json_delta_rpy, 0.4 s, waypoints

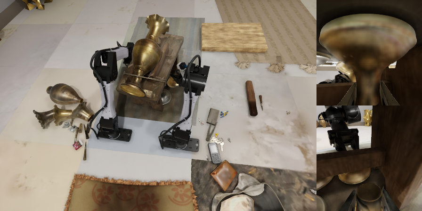R 430 -102 91, 51 86 -10, 86 -51 1, 36. L 456 55 71, 11 -76 -64, 99 15 -1, 33. Camera -247 -184 855, 48 16 -86, 17 -98 -8

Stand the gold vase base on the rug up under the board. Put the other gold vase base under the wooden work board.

{"right": {"position": {"x": -8.1, "y": -18.8, "z": -8.8}, "rotation": {"roll": 0.4, "pitch": 0.8, "yaw": -1.0}, "grip": 0.34}, "left": {"position": {"x": -0.4, "y": -0.2, "z": 3.4}, "rotation": {"roll": -0.9, "pitch": -0.3, "yaw": -0.1}, "grip": 0.00}}
